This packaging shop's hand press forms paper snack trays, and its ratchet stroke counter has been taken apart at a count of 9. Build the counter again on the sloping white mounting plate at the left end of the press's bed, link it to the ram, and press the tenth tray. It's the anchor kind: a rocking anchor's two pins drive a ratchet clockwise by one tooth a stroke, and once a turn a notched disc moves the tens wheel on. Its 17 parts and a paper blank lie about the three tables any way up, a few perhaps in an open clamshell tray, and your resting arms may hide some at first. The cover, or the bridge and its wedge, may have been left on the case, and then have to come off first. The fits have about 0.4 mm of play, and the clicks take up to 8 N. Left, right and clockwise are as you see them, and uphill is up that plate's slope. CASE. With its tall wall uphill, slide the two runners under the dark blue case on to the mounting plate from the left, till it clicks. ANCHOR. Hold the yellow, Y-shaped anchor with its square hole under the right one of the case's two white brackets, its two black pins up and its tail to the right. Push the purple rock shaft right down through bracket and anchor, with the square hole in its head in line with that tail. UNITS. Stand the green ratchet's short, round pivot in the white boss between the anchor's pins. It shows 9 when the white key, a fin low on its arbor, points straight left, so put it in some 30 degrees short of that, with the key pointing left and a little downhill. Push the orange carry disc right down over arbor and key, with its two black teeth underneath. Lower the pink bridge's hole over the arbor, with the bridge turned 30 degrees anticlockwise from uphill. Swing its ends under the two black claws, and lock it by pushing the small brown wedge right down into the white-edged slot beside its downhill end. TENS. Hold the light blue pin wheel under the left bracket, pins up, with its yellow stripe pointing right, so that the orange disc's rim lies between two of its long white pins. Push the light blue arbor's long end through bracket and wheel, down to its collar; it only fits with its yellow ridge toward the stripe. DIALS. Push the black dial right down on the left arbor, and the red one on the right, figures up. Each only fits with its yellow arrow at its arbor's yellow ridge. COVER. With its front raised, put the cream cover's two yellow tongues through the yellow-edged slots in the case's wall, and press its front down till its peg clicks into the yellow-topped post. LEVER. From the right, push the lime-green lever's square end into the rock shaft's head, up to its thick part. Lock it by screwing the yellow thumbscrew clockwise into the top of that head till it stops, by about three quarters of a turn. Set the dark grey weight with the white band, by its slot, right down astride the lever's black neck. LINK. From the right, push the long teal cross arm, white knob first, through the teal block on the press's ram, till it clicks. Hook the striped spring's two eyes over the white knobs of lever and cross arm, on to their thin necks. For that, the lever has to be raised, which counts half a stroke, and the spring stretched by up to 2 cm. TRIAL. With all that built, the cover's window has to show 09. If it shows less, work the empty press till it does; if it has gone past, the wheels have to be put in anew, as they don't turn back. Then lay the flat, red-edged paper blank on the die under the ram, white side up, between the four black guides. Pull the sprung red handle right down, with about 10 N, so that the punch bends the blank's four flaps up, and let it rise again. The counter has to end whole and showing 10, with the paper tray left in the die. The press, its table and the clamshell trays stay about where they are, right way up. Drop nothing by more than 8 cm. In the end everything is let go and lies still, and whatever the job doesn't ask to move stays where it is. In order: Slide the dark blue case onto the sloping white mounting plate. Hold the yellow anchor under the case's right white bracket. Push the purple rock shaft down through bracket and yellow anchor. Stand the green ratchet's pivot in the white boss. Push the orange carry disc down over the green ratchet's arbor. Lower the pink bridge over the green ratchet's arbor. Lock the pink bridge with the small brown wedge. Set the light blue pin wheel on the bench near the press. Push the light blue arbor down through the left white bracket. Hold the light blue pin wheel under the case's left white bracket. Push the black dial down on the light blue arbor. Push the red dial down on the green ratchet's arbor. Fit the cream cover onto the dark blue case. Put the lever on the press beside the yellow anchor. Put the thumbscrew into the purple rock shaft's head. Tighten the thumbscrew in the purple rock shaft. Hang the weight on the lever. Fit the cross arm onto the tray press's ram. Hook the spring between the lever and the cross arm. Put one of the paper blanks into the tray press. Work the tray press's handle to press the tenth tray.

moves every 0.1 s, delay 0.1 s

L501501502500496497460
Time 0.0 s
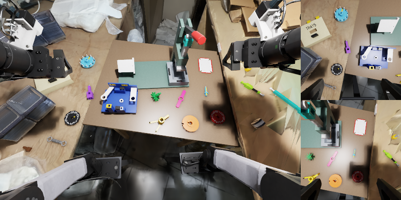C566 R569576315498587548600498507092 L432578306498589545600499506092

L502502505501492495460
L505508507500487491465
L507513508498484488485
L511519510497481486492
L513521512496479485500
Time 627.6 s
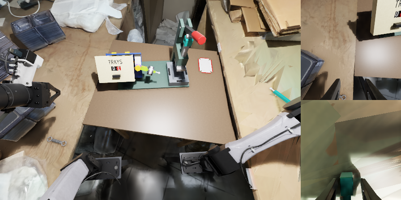C566 R672633292522591465418497442039 L422595298504584553600500492040

R505500505505497498500
R503501504505497498500
R503500504505497498500
R502500504505498499500
R500500502504498500500
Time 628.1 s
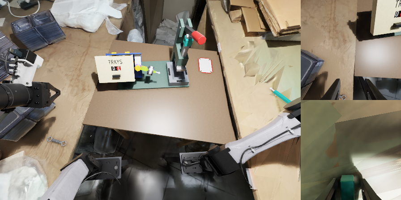C566 R672634292523591465419498442039 L422595298504584553600500492040

R500500502504498500500
R500500502504498500500
R500500502504498500500
R500500502504498500500
R500500502504498500500
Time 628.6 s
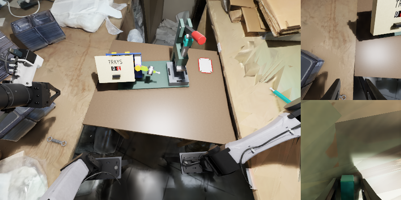C566 R672634292523591466419499442039 L422595298504584553600500492040

R500500503503498500500
R500500503
R500499503
R500500503
R500500503
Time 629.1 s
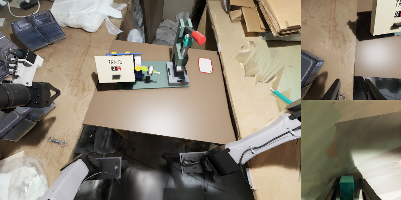C566 R672634292523592468420499441039 L422595298504584553600500492040

R500499503
R500499503
R500499503
R500500503
R500499503
R500499503
R501499502
R501499502
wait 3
R501499501501501500460
R501499501501501500460
R501500500500501500482
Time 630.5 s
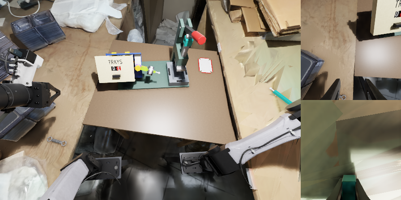C566 R672634292523592469420500440018 L422595298504584553600500492040

R502499498499501499482
R502499497498501499482
R498496495497500501490
R495493493496500502490
R497491494496500502490
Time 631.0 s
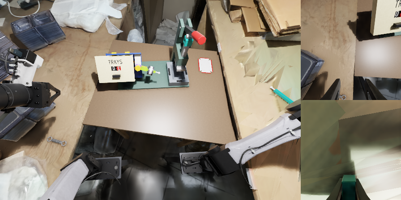C566 R673633293524593471420502440019 L422595298504584553600500492040

R498490495497501501490
R498494495497501501490
R495503493495501503490
R493508492495500505490
R493508492495500504490
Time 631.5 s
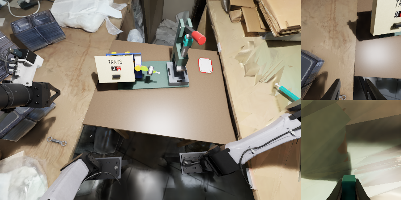C566 R674628294527593473420506441019 L422595298504584553600500492040

R494509492495500504490
R494509493495500504490
R494508493495500504490
R495508493495500503490
R497507495496500502490
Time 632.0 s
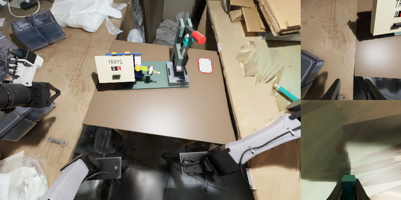C566 R673628293525593471420503441019 L422595298504584553600500492040

R498504496
R499504497
R499503498
R499502499
hold
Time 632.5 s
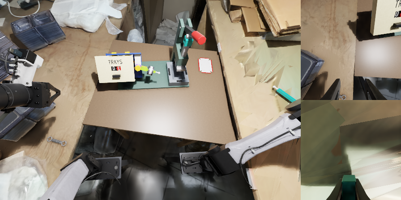C566 R673630292524592469420501441019 L422595298504584553600500492040

hold
hold
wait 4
R499499503502502498490
R497499505503505497490
R488498507503507496490
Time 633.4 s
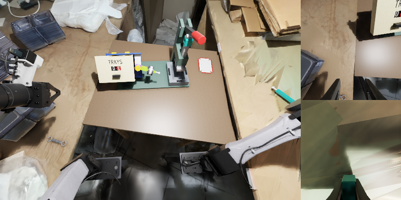C566 R672631291522592468419499441019 L422595298504584553600500492040

R482493511504508494490
R476488515505507494490
R473485518506506494490
R474485518506506494490
R475485517507506494490
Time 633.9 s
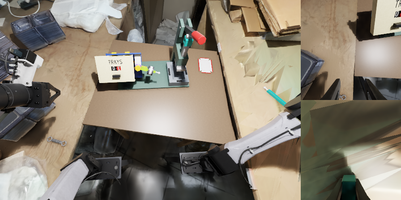C566 R662634292517591463415495448019 L422595298504584553600500492040

R476485515506505495490
R476485513506505496490
R477485513506505496490
R476485512506505497490
R480485514507504496490
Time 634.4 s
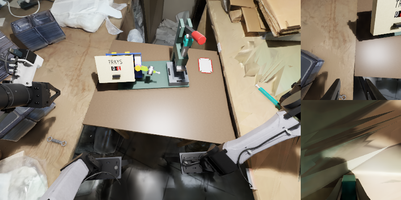C566 R652634294516591461412495452019 L422595298504584553600500492040

R484485516508503495490
R488487515508502495490
R491489515509502495490
R496491513508501495490
R498494512508500495490
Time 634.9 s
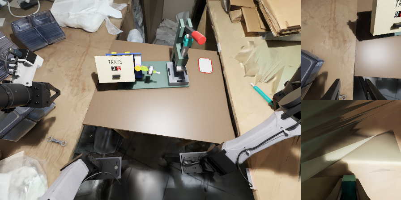C566 R646634295516591461411496454019 L422595298504584553600500492040

R499494512507500495490
R499496511507499496490
R499498511506499497490
R497499510505499499490
R496499508504499500490
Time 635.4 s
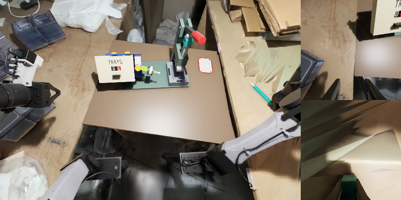C566 R646634295518591462411498454019 L422595298504584553600500492040

R496499508504499500490
R496499508504499500490
R496499509504499500490
R496499508504499500490
R496499508504499500490
R496499508504499500490
R497499507504500500520
R498499507504500500520
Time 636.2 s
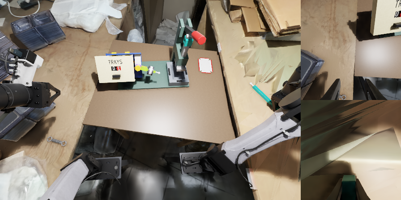C566 R645634296518591463411499454019 L422595298504584553600500492040

R499499505503500500517
R502499503
R502499502
R502499502
R502499502
R502499501
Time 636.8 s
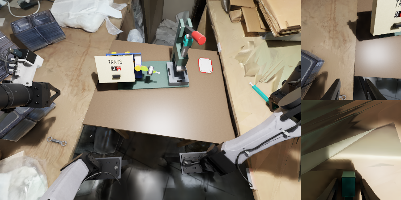C566 R644634297518592465412499453037 L422595298504584553600500492040

R502499500
R502499500
R502499500
R502499499
R501499499
R501499499
R501499499
R501499499
R501499499
R501499499
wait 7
R497496497499500502500
R494493495498499504500
R493487495498497505500
R491481496498495507500
R491477497498490510500
R492475496499485512500
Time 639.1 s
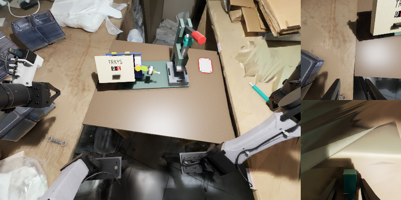C566 R644633298518593467412499452037 L422595298504584553600500492040

R491481495499480516500
R490487492499477518500
R490490491500475519500
R490493491501474520500
R489493492502474519500
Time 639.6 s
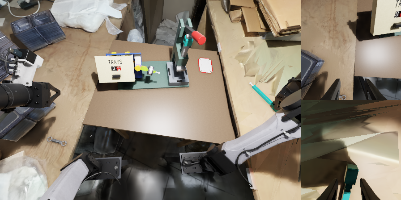C566 R644630299512595472425490434037 L422595298504584553600500492040

R490492493502473519500
R490492493503473518500
R490492494504473518500
R489493494504473517500
R489493494505473517500
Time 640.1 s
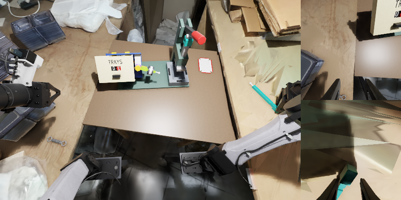C566 R643630298502598479450483415037 L422595298504584553600500492040

R489492495506472516500
R490492495507473516500
R490492495507473515500
R490491496508473515500
R490491496509472514500
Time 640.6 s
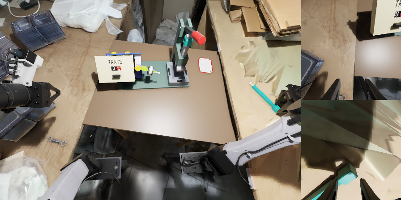C566 R642630297494599486479485403037 L422595298504584553600500492040

R490491497510472514500
R490492497510472513500
R490491498511472512500
R490492498511472511500
R490491499512473511500
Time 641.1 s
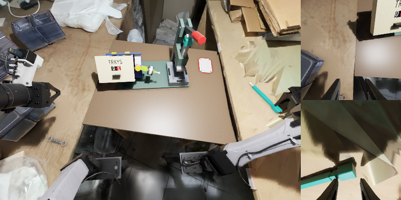C566 R642629296487599494511495401037 L422595298504584553600500492040

R491490499513473510500
R491490499514473510500
R492490500514473509500
R492490500515473508500
R494492503516473506500
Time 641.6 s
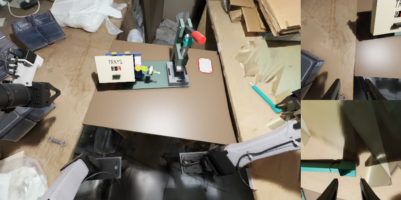C566 R642628295481598503539510409037 L422595298504584553600500492040

R496494504517473504500
R496495504517473504500
R496496504517473503500
R496497504518474503500
R496497504518474502500
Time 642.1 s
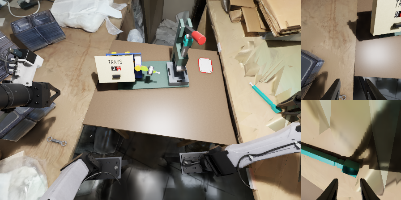C566 R643627296477596513564525427037 L422595298504584553600500492040

R496498504519474502500
R496499504519474501500
R495500504519474501500
R495501504519475500500
R495501504520475500500
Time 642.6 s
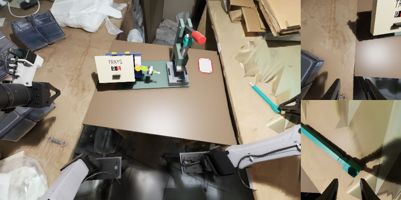C566 R644626295474594523582534454037 L422595298504584553600500492040

R496501505520476499500
R497500505521476497500
R497501505521476497500
R497501505522477496500
R499499506522477495500
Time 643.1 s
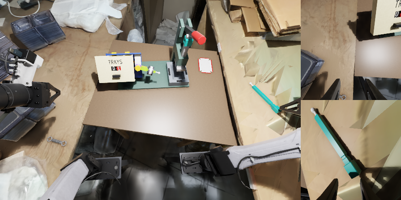C566 R644626295471590533592535484037 L422595298504584553600500492040

R499499506522478494500
R499497506522478493500
R499498506522478493500
R499497505522479493500
R499497505523479492500
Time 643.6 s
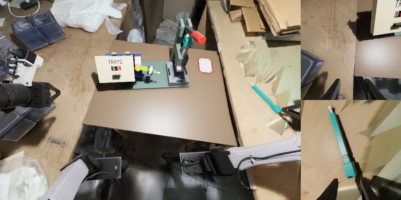C566 R646625295471585544596525514037 L422595298504584553600500492040

R499498505523480491500
R499499505522481491500
R499498505521482491500
R500497504519485492500
R499498503517487494500
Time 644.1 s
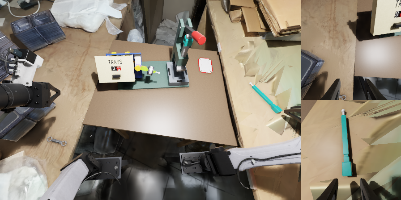C566 R647624294472580554592507539037 L422595298504584553600500492040

R497500502513492498500
R495501501509496502500
R494502502507498504500
R494501503506499505500
R495501504505499505500
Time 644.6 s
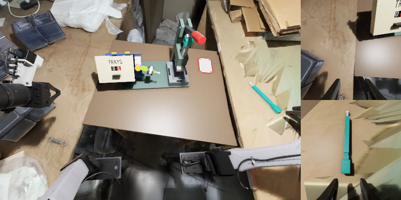C566 R648624293472577557589498546037 L422595298504584553600500492040

R495501504505500505500
R495501504505500505500
R495501504505500505500
R495501503504500505500
R495503502503500505500
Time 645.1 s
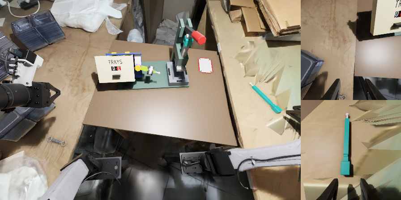C566 R648623294472575559588496547037 L422595298504584553600500492040

R495504500501500505500
R495505499500500505500
R495503499499500504500
R496501499499500503500
R497500499
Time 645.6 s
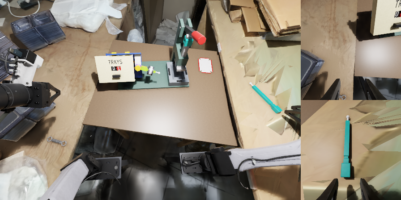C566 R647624294470573561588498547037 L422595298504584553600500492040

hold
hold
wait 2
R503503500499500498500
R505507500499501497500
R505511499500501497500
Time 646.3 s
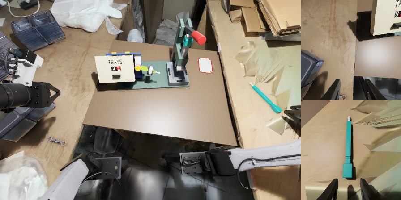C566 R646624294468573561588500547037 L422595298504584553600500492040

R507515499500501496500
R509515502501502494500
R509514504501502494500
R509512506501502494500
R509508509501502494500
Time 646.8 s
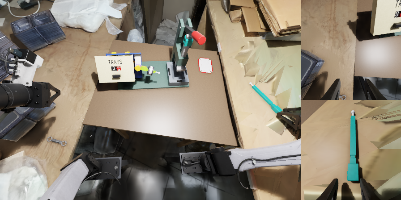C566 R644630294466572560589503546037 L422595298504584553600500492040

R509504509501502494500
R508503509501502494500
R507502510501501494500
R507501510502501494500
R507499511502500494500
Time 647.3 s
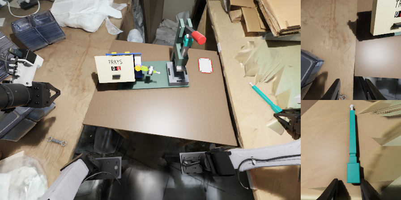C566 R643633294467572561589503545037 L422595298504584553600500492040

R506499511501500494500
R504500509500500495500
R502500508500499495500
R503500506499499495500
R503500506498499495500
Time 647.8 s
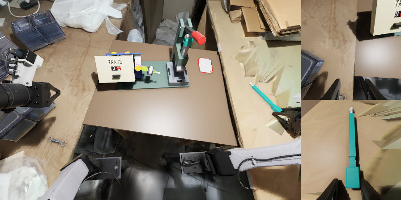C566 R643634295467571562590503544037 L422595298504584553600500492040

R504500505498499494500
R504500505498499494500
R505500504498499494500
R505500504498499494500
R505500503498499494500
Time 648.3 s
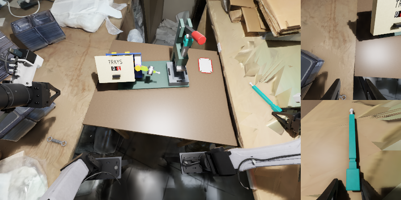C566 R643634296466570563589503545037 L422595298504584553600500492040

R505500502498499494500
R505500502498499494500
R505500502498500495500
R504500500498500496500
R504500499498500497462
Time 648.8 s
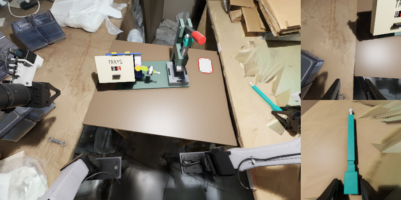C566 R643634297468572562589501545037 L422595298504584553600500492040

R503499498499500498462
R502499498499500499482
R502499498499500499482
R502499498500500499482
R499497498499500501490
R496494497499500502490
R496487497
R495480497
R499478498499500501490
R502476499500500499490
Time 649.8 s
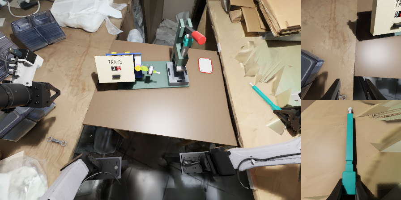C566 R643633297469573560589500545018 L422595298504584553600500492040

R500478501
R497480502502501502490
R495482502503501503490
R495482502503501503490
R495482502503501503490
R495482502503501503490
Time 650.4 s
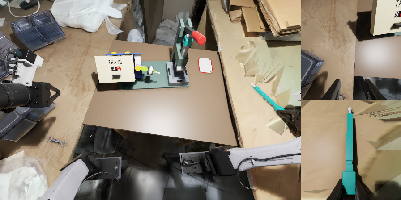C566 R645632296471576559589499546018 L422595298504584553600500492040

R495483503503501503490
R495487503503501503490
R496492503503501503490
R497496503503500503490
R499498502
